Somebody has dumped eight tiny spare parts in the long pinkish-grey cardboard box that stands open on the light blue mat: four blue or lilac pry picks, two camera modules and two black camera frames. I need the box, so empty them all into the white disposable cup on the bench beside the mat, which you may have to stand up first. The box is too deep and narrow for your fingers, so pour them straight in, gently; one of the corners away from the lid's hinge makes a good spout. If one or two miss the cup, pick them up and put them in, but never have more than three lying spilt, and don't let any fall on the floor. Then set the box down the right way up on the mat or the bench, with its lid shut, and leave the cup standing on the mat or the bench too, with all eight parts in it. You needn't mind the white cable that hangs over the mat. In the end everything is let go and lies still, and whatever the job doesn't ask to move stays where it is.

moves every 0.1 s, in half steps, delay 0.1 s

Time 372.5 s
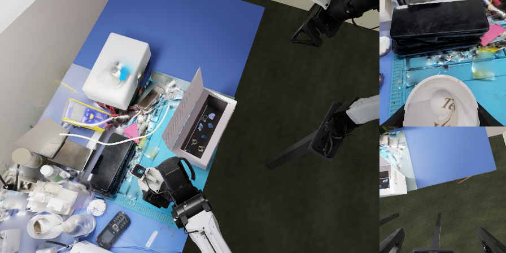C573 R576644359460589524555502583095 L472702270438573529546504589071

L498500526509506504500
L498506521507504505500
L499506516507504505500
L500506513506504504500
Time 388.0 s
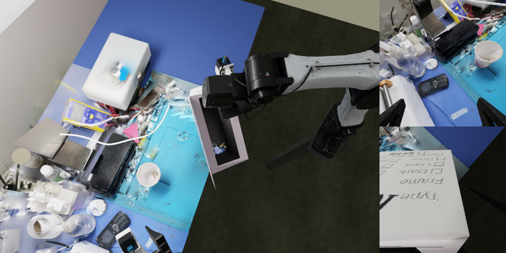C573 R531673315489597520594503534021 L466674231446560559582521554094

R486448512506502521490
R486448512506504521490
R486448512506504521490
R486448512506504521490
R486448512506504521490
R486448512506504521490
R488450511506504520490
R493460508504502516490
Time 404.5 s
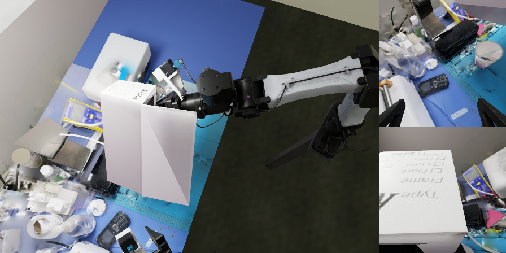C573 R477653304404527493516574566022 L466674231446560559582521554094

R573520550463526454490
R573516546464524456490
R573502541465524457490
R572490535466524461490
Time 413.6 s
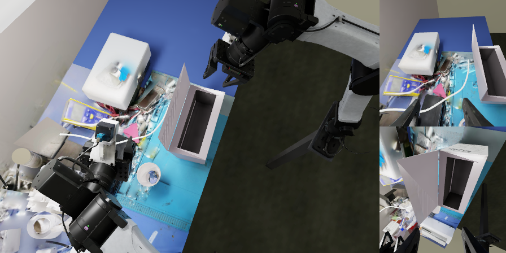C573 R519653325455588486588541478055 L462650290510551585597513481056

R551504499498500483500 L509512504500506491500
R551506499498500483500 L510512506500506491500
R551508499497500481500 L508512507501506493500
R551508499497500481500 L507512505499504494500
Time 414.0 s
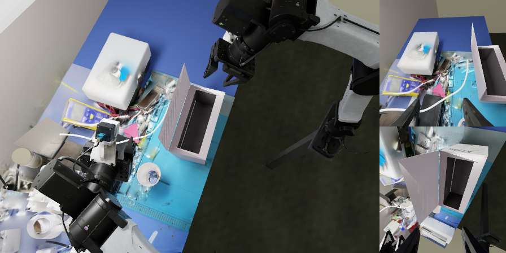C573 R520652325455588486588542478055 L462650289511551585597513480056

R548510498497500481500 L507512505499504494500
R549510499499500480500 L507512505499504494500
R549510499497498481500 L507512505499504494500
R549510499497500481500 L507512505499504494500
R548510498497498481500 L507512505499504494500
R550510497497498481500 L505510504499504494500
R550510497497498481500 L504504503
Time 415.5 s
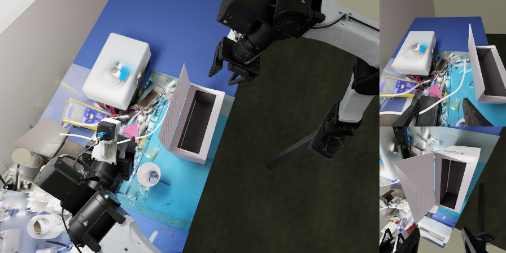C573 R523652325457589486589539478055 L463652290514552584597509478056

R522512495498500487500
R522512495498500487500
R522512495498500487500
R522512495498500487500
R521510496499500489500
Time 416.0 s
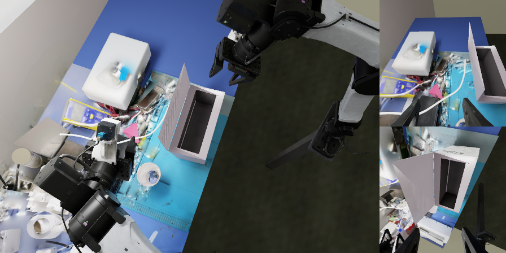C573 R523652325458590486590539478055 L463652290514552585597509478056

R521510496499500489500 L506520515
R521510496499500489500 L508540529
R521510496499500489500 L511562544
R521510496499500489500 L512574550
R518510495497500490500 L502576553
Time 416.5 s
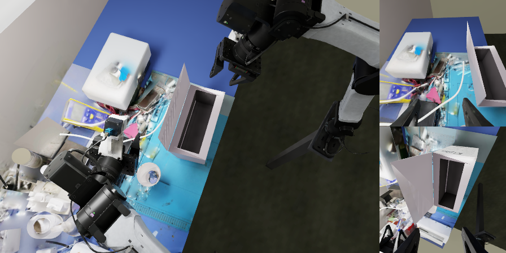C573 R524652325459590486590538478055 L466656294517551584596509475056

R512508496498500492500 L495578552499492503500
R508504498 L494572546499490503500
R504504498 L498568539499490503500
L507544523499490503500
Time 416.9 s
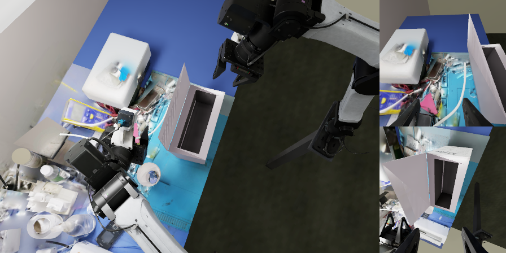C573 R526653325462591485591535478055 L469667302518551584596508474056

L516526510500492504500
L531506495494490505500
L542482485490490507500
L557458480488490511500
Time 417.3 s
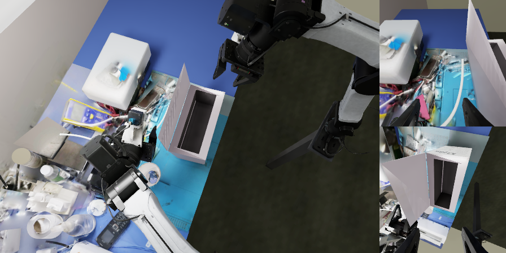C573 R526653325462591485591534478055 L474675304519553582597505474056

L569450473484492513500
L575474466479492511500
L577504461472490507500
L571534459469488505500
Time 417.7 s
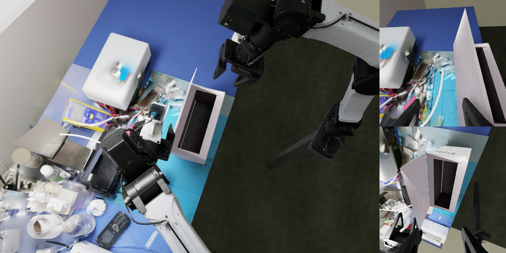C573 R526653325462591485591534478055 L486667303516558580596510473056

L567546459469488505500
L557554462470486507500
L549556464471486508500
L537556467471486510500
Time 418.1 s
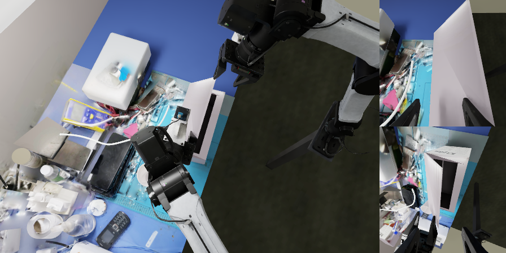C573 R526653325462591485591534478055 L499675300516569570596507472056

L527554470473488509500
L520548469476488510500
L517546471478488509500
L519546472481488507500
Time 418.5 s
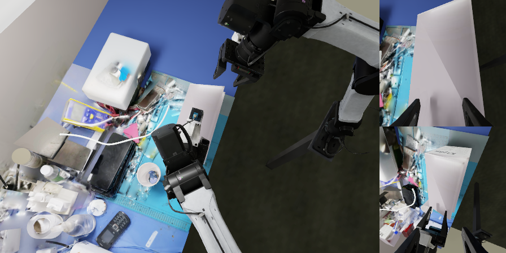C573 R526653325462591485591534478055 L506683298514577562596506472056

L520544474483488506500
L512542476488490506500
L500536482493490508500
L492522488497490508500
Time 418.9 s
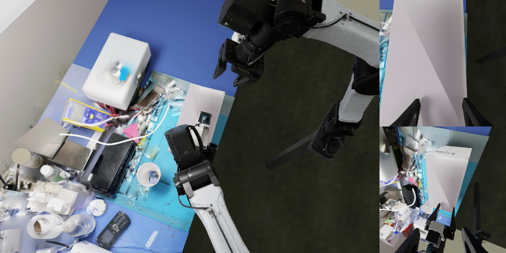C573 R526653325462591485591534478055 L511690295513582555596504472056

L488514490497490508500
L489492488496492506500
L490472485496492506500
L492452471496492506500
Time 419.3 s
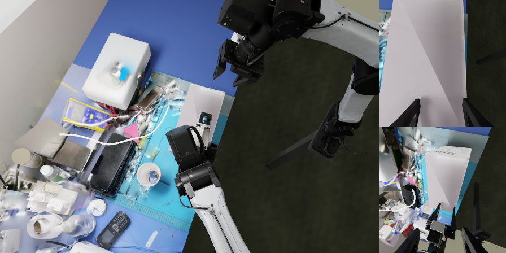C573 R526653325462591485591534478055 L511690296513582556596504472056

L497432459497492508500
L504414437499492507500
L508406424502494508500
L511410411501494506500
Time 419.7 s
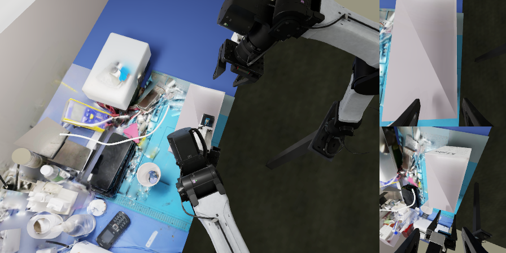C573 R526653325462591485591534478055 L512682291512583555596504473056

L513422403498494505500
L506458425493494504500
L502492447490494503500
L497516468489496501500
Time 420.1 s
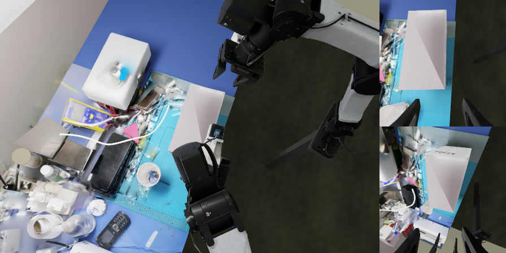C573 R526653325462591485591534478055 L515668281510581558596507474056

L493518477492496502500
L490514480493496504500
L491514482495494503500
L491514482495494503500
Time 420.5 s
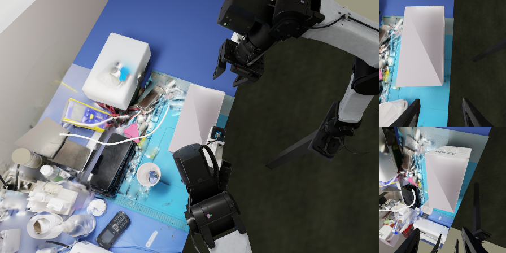C573 R526653325462591485591534478055 L516668280511582557596506473056

L490512485495494503500
L490512485495494503500
L490512485495494503500
L490512485496494505500
L490512485496494505500
L490510485497494504500
L489506488497496504500
L490504489497496504500
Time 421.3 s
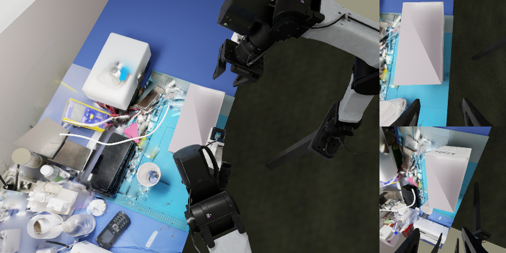C573 R526653325462591485591534478055 L516670279511583555596505473056

L490502489499496503500
L491502491
L491502491500496504500
L494502492
L494502492
L494502492
L494502492
L494502492
L494498492
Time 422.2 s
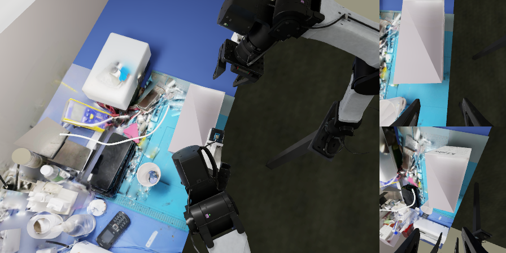C573 R526653325462591485591534478055 L515671278510583555596505474056

L494494496
L496492500
L494496501
L496496502
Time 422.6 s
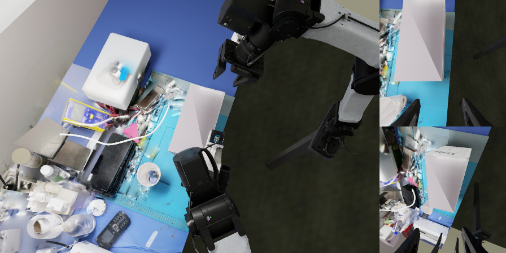C573 R526653325462591485591534478055 L515671277509583555597506475056

L496496502
L496496502
L496496502
L496496502
L496496502
L498496501
L498498501
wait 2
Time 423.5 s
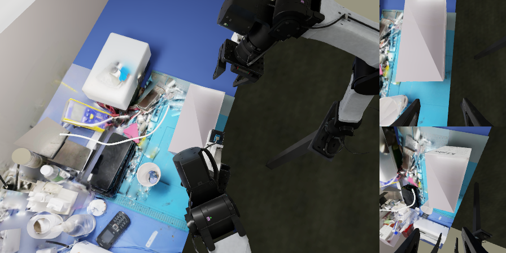C573 R526653325462591485591534478055 L515670278508583555597507475056

hold
hold
hold
hold
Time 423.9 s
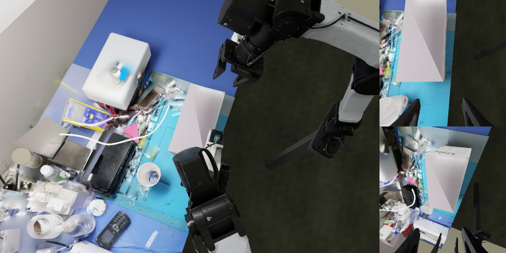C573 R526653325462591485591534478055 L515670278508583555597507475056

done
